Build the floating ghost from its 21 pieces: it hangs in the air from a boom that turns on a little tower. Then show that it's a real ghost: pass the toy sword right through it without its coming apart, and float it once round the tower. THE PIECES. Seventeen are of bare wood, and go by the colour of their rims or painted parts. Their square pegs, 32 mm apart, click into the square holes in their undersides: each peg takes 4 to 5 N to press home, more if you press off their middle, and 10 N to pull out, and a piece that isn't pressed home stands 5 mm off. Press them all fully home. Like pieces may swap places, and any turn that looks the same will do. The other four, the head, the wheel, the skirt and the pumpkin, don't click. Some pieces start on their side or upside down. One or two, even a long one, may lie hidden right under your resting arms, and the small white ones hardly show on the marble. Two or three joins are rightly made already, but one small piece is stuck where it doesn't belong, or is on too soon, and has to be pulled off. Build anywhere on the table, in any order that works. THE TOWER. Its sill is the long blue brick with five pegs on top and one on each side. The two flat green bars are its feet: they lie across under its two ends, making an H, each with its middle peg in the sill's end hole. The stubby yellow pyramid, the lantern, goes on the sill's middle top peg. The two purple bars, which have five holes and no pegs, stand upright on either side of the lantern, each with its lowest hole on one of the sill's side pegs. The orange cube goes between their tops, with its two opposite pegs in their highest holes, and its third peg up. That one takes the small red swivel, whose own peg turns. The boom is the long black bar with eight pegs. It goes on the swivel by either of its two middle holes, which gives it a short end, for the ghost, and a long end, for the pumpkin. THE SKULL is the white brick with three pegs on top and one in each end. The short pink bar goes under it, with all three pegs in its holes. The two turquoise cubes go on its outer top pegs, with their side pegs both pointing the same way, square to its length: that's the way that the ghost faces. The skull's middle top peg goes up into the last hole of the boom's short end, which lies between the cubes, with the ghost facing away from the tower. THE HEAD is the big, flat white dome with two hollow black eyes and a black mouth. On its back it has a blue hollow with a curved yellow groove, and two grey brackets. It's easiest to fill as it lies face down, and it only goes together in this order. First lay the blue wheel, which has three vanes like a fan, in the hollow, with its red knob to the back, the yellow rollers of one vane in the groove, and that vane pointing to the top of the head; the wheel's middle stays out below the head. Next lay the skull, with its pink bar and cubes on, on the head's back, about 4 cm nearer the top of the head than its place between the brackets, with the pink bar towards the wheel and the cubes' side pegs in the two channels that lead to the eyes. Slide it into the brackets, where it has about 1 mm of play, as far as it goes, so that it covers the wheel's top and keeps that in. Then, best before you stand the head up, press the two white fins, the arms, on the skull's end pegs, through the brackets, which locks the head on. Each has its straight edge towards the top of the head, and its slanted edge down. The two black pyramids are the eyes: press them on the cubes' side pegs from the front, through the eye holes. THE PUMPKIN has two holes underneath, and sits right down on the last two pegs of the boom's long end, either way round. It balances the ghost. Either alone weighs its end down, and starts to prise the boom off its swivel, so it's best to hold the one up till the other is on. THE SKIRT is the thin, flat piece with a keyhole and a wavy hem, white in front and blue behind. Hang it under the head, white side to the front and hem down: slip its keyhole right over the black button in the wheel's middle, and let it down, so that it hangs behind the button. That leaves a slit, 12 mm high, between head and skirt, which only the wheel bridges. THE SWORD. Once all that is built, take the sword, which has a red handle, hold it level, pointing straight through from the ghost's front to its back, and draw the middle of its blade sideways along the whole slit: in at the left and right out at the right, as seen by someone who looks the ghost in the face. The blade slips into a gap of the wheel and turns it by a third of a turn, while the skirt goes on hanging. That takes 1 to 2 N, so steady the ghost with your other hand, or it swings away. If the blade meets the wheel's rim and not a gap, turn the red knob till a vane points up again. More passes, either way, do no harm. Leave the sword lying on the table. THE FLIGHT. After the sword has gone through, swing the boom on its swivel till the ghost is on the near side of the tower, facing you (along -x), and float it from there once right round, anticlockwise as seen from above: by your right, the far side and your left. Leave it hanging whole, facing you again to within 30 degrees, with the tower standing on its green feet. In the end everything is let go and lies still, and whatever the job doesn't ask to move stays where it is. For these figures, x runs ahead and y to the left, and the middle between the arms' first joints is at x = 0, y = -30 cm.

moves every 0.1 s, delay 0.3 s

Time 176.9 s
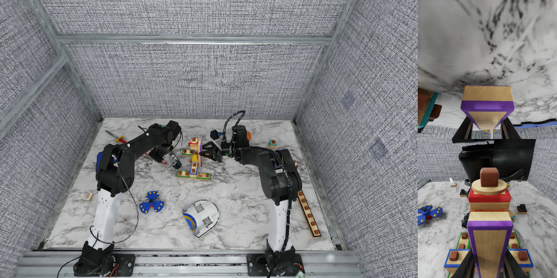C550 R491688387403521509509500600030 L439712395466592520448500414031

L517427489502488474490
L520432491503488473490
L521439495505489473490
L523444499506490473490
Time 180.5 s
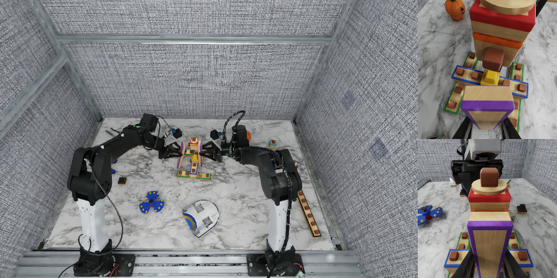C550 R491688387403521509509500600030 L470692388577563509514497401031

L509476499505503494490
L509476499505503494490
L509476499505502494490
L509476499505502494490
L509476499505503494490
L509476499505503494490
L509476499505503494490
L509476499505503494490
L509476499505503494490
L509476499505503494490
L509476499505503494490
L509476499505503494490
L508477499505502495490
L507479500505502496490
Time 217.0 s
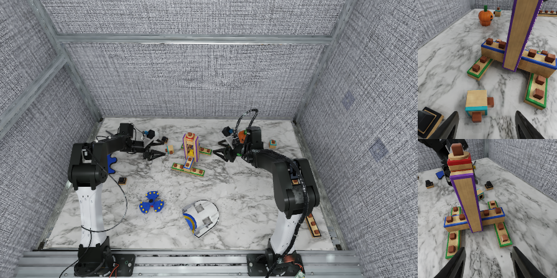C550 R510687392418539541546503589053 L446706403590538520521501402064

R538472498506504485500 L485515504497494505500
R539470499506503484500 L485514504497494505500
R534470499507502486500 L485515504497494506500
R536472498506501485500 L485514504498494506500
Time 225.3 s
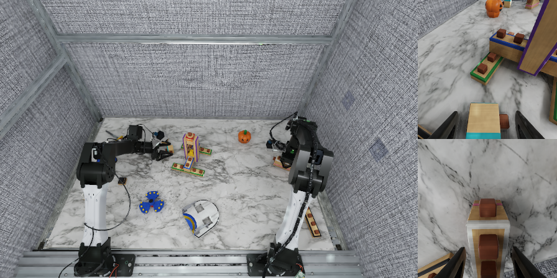C550 R593711386501600501545499589053 L453713408588541524526501404064

R499504499 L499507497
R499503499 L500507497
R498503499 L500507496
R498503500 L500507496
R498503499 L499507497
R499503499 L499507496
R499503499 L499507496
R499503499 L500508496
R498503500 L500508496
R499503499 L500508496
R499503499 L500507496
R499503499 L500507496
R499503500 L500507496
R499503499 L499506497
R499503500 L499505497500501501500
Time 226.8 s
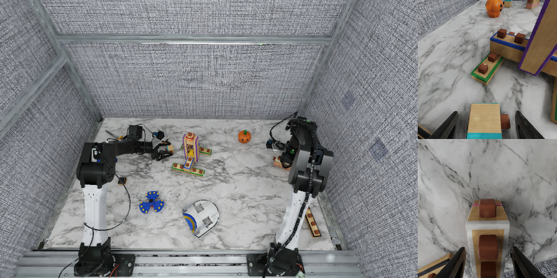C550 R593711386501600501545499589053 L453713408588541525526502404064

R499503499 L500503498501501501500
R500502500 L500504497
R500502500 L499505497500500502500
L499505497
L499504497499499501500
L500504496
L500503496
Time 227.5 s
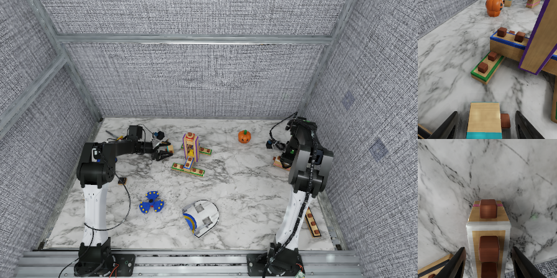C550 R593711386501600501545499589053 L453713409587542525527502404065

L500501497
L500500498
L500500498
L500500498
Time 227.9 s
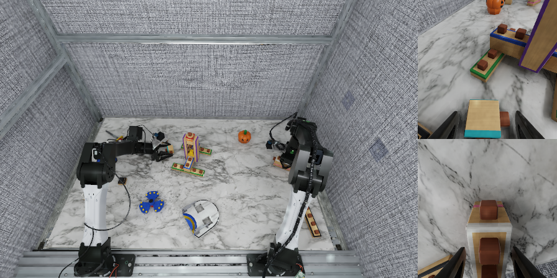C550 R593712386500600500545499589053 L453714408587543525527502404065

L500500498
L500500498
L500500498
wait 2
L501497500
L501497501
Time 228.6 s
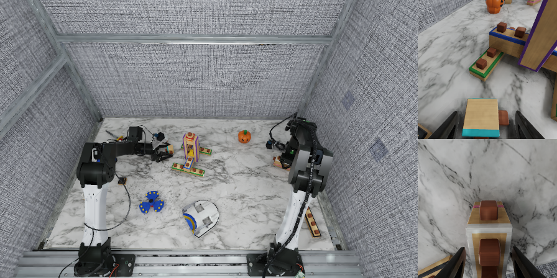C550 R593712386500600500546500589053 L453715408587543525527501404065

L500497501
L501497501
L500497501
L500497501
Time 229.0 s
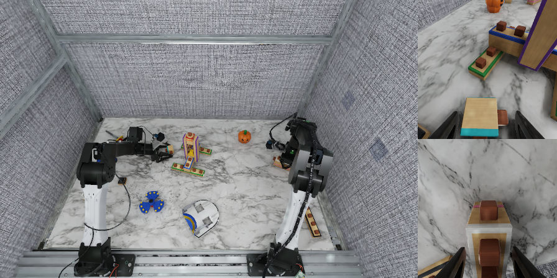C550 R593712386500600500546499589053 L453715407587543525527501404065

L500497501
L500497501
L500497501
L501497500
L500497501
L500497501
L500497500
L500497501
R500500499500499500460 L501497500500501500460
R500500499500499500460 L501497500500501500460
R500500499500499500467 L500497500500500500460
R500500500500499500470 L500497501500500500460
R500500500500499500470 L500497501500500500460
R500500500500499500470 L500497501501501500460
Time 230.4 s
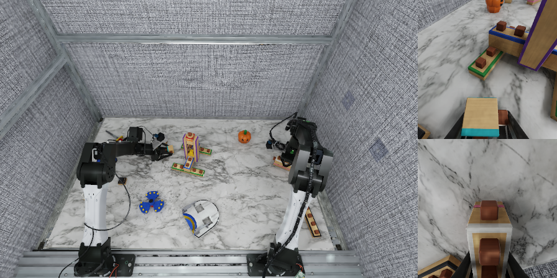C550 R593711386500600500546499589031 L453715407587543525527501404042

L500497501
L500497501
L501496501
L500497501
L501497501
L501496501
L500497501
L500497501
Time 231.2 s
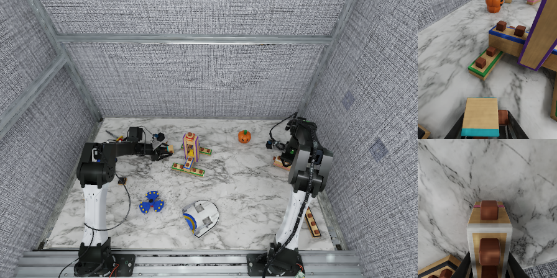C550 R593711386500600500545499589031 L453715407587543525527501404042

L501497501
L501496501
L500497501
L500497501
L500497501
L501497501
L501497501
L500497501
L500497501
L500497501
L501497501
L501497501
L501497501
L500497501
L500497501
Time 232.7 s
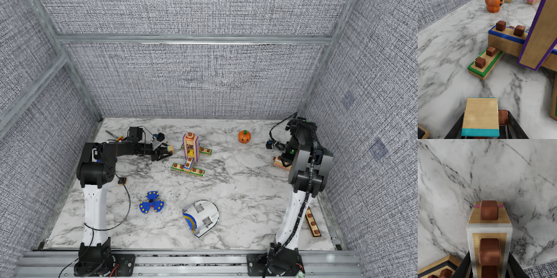C550 R593711386500600500545500589031 L453715407587543525527501404042

L501497501
L501497501
R500494500 L500491501
R500488499 L500485500500500500490
R492482494500504500490 L501475496495499500490
R484477487500508500490 L503466493492497500490
R472480478499514501490 L504463491487495500490
R463480472500519500490 L505463490485493500490
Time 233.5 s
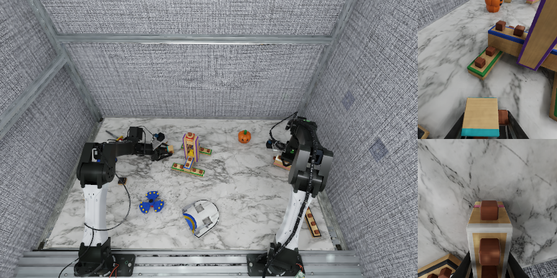C550 R593711387500600501545499589031 L453715407587544524527500404042

R467481475501519500490 L505471491485493500490
R468484478503521499490 L504478490483492500490
R470488479504523499490 L503482489482491500490
R472490479504522499490 L502482490484492500490
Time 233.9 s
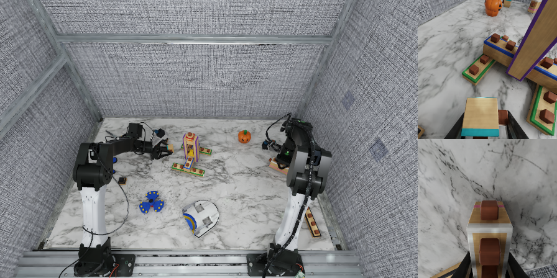C550 R585709380499600497554503584031 L454708404586547521530488405042

R470489480504523499490 L503481488483491500490
R468489481505524499490 L504481486481490501490
R474490484504521499490 L504484487483491501490
R478494485504520499490 L504485485481490501490
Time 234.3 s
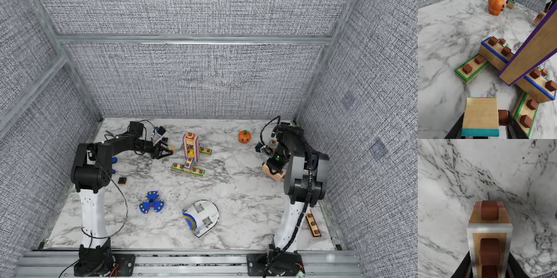C550 R575708373499600496568504573031 L455706401584550519537472411042

R481497487504519499490 L504487483478489502490
R486505489503515499490 L504487480476487503490
R492509494504510499490 L504486478474486503490
R497508500505507499490 L504486478474486503490
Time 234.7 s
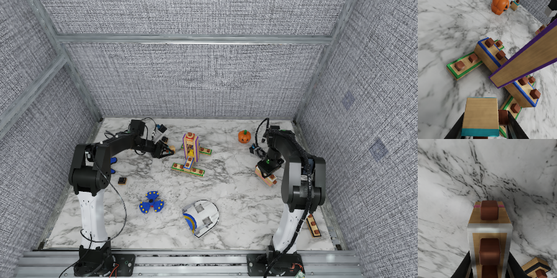C550 R565708367500600497580502560031 L457703397582554516544457421042

R500505502505505499490 L503488478474485504490
R501503501503503499490 L503491477474484505490
R501503501503502499490 L504491477474484505490
R501503501503502499490 L504491477474483505490
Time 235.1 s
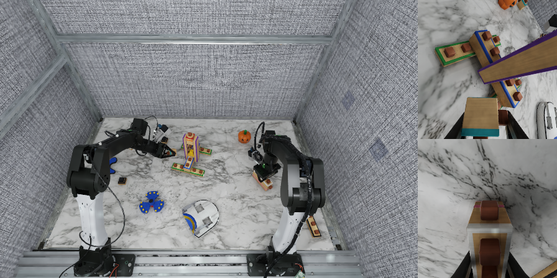C550 R562711365500600497585502552031 L459700392579560512553441439042

R501503501503502499490 L503493477474483506490
R501502501503502499490 L502495477474482507490
R502503501502502498490 L502495476475482507490
R501502501502502498490 L502495476475481508490
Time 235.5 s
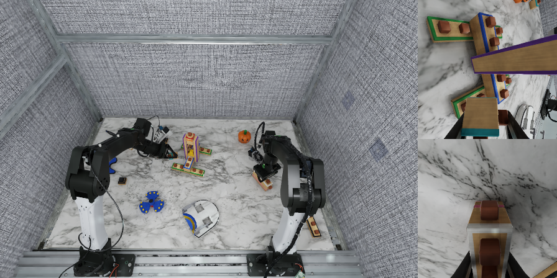C550 R562711365499600497586502552031 L461699387575565507563432463042

R502502501502502498490 L502495476476481508490
R502503501503501498490 L501498476476480509490
R502502501503501498490 L501500475476480510490
R502502501503501498490 L501501475476479510490
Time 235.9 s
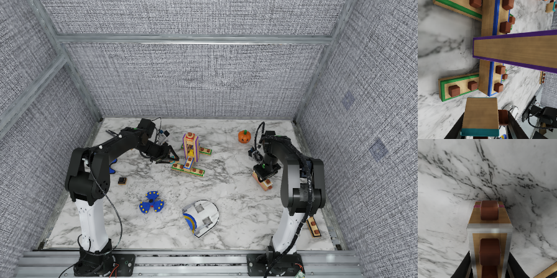C550 R562711365499600497586502551031 L463699381570571502571430489042

R502503501502501499490 L501501475477479511490
R502503501502501498490 L500502474477479511490
R502502501502501498490 L500502474478478512490
R502502501502501498490 L499504474478478513490
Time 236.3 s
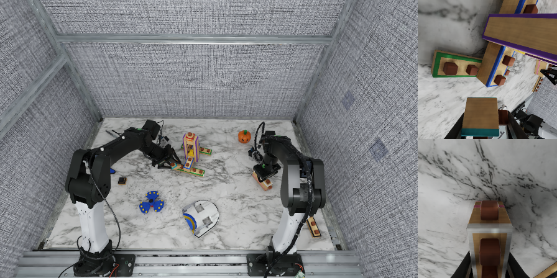C550 R562711365499600497586502551031 L466699375564577497576437517042

R502502501502501499490 L499504474479477513490
R502502501502501498490 L499506474479477514490
R502502501502501498490 L498506474480477514490
R502502501502501498490 L498507474481476515490
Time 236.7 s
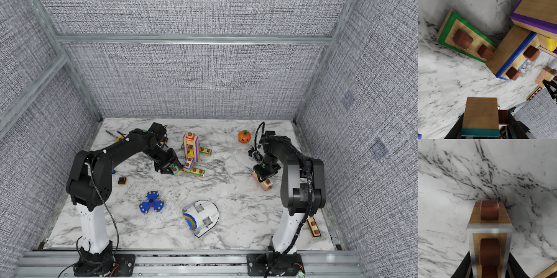C550 R562711365499600497586502551031 L468701369557582492576451542042

R502502501502501498490 L498508473481476515490
R502502501502501498490 L498510473482475516490
R502502501502501499490 L498511474483475517490
R502502501 L496514476485476516490
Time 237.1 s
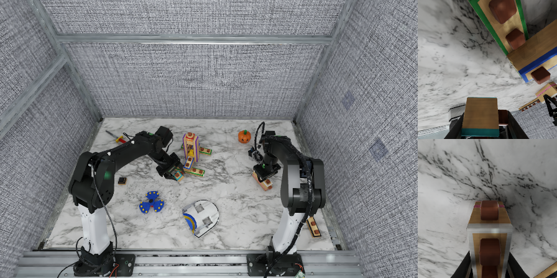C550 R562711365499600497586502551031 L470703363549586488571468563042

R502502501 L495516479487479514490
R502502501 L493515484489483512490
R502502501 L493514490493488509490
R502502501 L494514493495492506490
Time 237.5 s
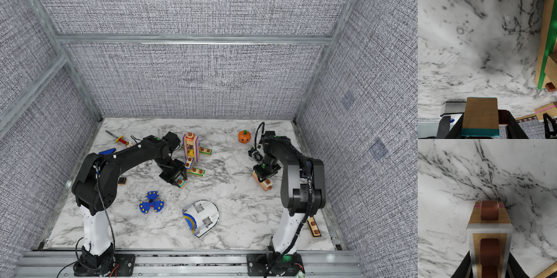C550 R562711365500600498586502551031 L472707356541590484560487579042

R502502501 L493516493496494505490
R502502501 L494517493496495505490
R502502501 L494517493496496505490
R502502501 L495517493496497504490
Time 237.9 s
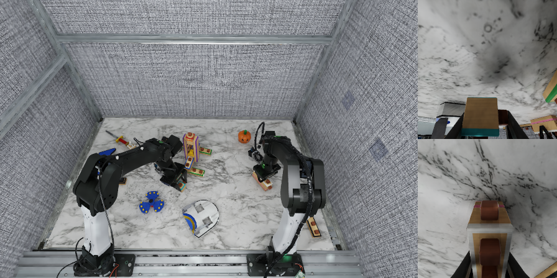C550 R562711365500600498586502551031 L472710354538591484552494585042

R502502501 L494519493496498504490
R502502501 L493518492495498505490
R502502501 L494516492495498505490
R502502501 L493513492495498505490
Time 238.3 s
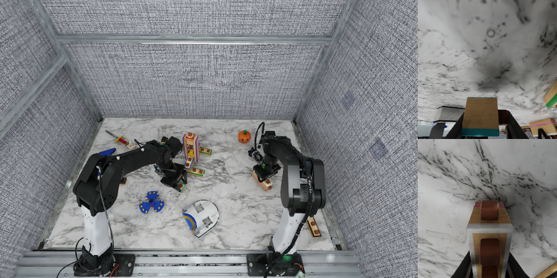C550 R562711365500600498586502551031 L472711354538591485551493586042

R502502501 L493512492495498504490
R502502501 L493512492495498504490
R502502501 L493512492495498504490
R502502501 L493512491495498505490
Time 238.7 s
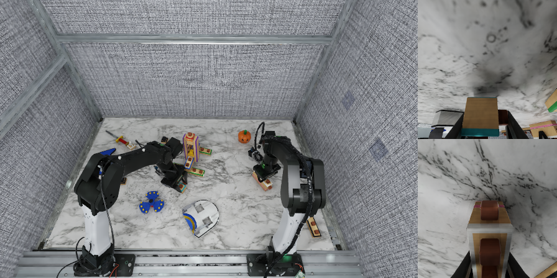C550 R562711365500600498586502551031 L472713355538591485551493586042

R502502501 L493512491495498505490
R502502501 L493510492496498504490
R502502501 L494508493496499504490
R502502501 L495507493497499503490
R502502501 L495506494497499503490
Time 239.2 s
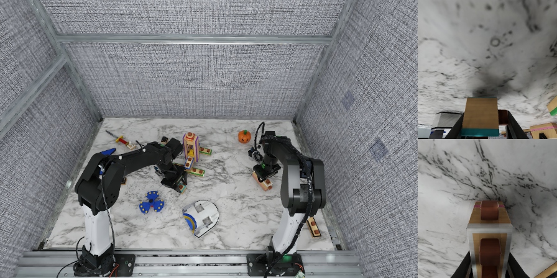C550 R562711365500600498586502551031 L472714354537592484550495586042

R502502501 L495506494497499503490
R502502501 L495506494497499503490
R502502501 L495506494497499503490
R502502501 L495506494497499503490
R502502501 L496506494497499503490
R502502501 L497504495497499502490
R502502501 L498503496
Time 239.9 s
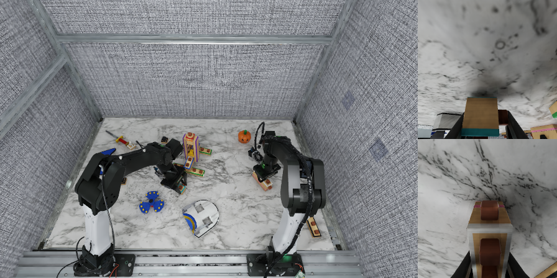C550 R562711365500600498586502551031 L471714354536592484550495587042

R502502501 L498502496
R502502501 L498502496
R502502501502501499515 L498502496498500501515
R502502501502501499515 L498502496498500501515
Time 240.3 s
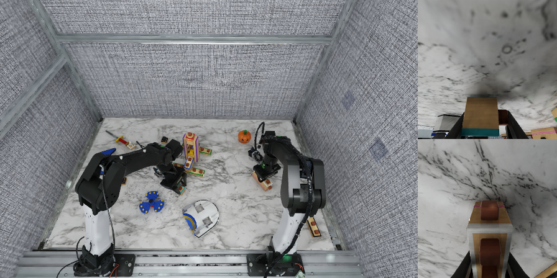C550 R562711365500600498586502551031 L471715353536592483549497587042

R502502501502501499514 L498502496498500501514
L498502496
R501499498 L498502496
R501499497 L498502497
R501499496 L499502498
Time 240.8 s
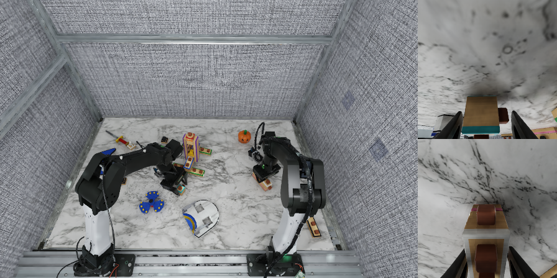C550 R562712366500600500586500551044 L471715353536592483549497587055

R501498496
R501499495
R501498496
R501493496 L498495501
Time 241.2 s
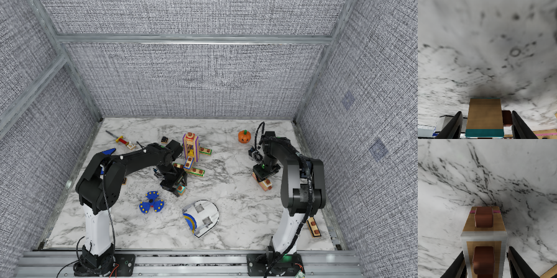C550 R562712366500600501586500551045 L471716353535592482549498587056

R501488496 L497490502
R502473498 L492476506501500500500
R503458500499501500500 L489463510503501499500
R508442512503505501500 L480447512507504498500
R511435518506508501500 L471436511510507498500
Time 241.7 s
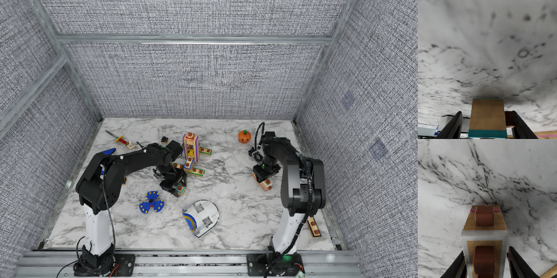C550 R562712365500600499586500551045 L470716351534592480549501587056

R517439525508513501509 L459431505514512500500
R521447530509517502509 L451431501515517501500
R520464530508518503500 L449444496514518503500
R518482529506517504500 L451455495512519504500
